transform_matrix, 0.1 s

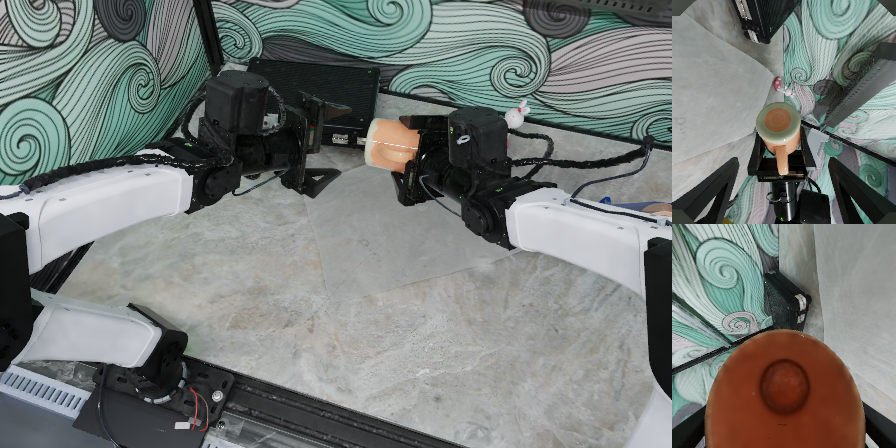R 405 55 176, 65 64 -40, -48 -6 -88, 84. L 349 148 214, 73 -57 -38, 46 -1 89, 95. Camera -133 -1 703, 56 18 -81, 30 -95 0
right matrix: 0.585 -0.479 0.654 0.405 -0.765 -0.058 0.642 0.055 -0.270 -0.876 -0.400 0.176; gripper: 0.084
left matrix: 0.509 0.459 0.728 0.349 0.823 -0.012 -0.567 0.148 -0.252 0.888 -0.384 0.214; gripper: 0.095

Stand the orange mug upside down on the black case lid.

right matrix: 0.609 -0.420 0.673 0.412 -0.744 -0.008 0.668 0.059 -0.275 -0.908 -0.317 0.202; gripper: 0.043
left matrix: 0.516 0.428 0.742 0.350 0.822 -0.001 -0.570 0.147 -0.243 0.904 -0.352 0.227; gripper: 0.096
